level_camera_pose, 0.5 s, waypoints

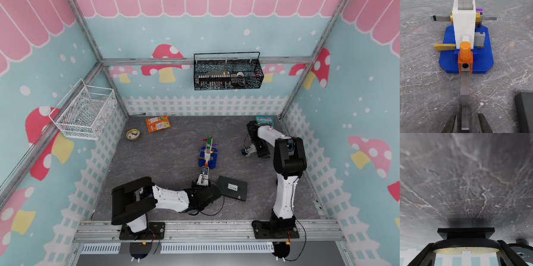R 389 843 529, 50 87 2, -6 1 100, 63. L 25 815 353, 16 50 85, 98 0 -18, 22. Camera 876, 0 78 63, 100 0 0
R597711382550587502494501600063 L506704338516550585598500482022

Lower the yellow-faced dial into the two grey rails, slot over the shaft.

R585699390525594523504476597050
